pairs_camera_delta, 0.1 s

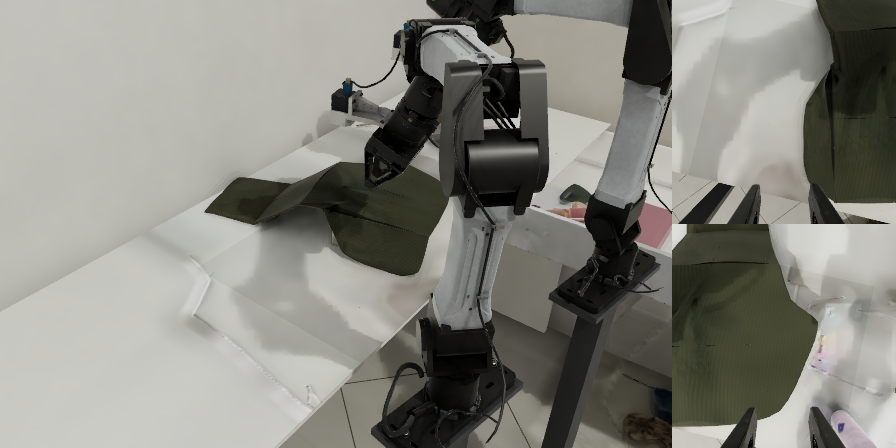R 165 -213 1153, -41 62 67, 43 -51 74, 35. L 60 -73 971, -41 64 66, 43 -50 75, 32. Camera 687, 0 -83 -56

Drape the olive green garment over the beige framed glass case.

R: position x=-1 y=+4 z=+2 rotation rx=-0.9 ry=-0.1 rz=-0.1 grip=+1 | L: position x=-1 y=-2 z=-2 rotation rx=+0.4 ry=-0.3 rz=+0.1 grip=+1
